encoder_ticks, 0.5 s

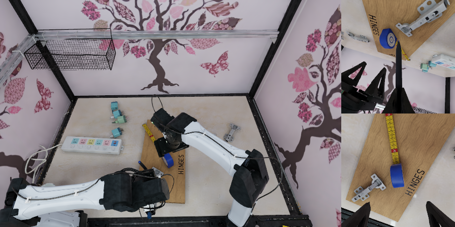R joints 44 100 93 -69 3 23, 272 -48 169, 21 13 -97, 37 -93 -5, 80. L joints -82 80 72 -63 -42 93, 153 33 206, 70 -13 -71, -10 96 -27, 8. Camera -118 -52 883, 63 0 -77, -2 -100 -1
2552,3186,3104,1264,2084,2311,80,1118,2963,2867,1327,1568,3102,8

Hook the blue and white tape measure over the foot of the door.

2546,3293,3221,1159,2060,2775,91,1118,2963,2867,1327,1568,3102,0
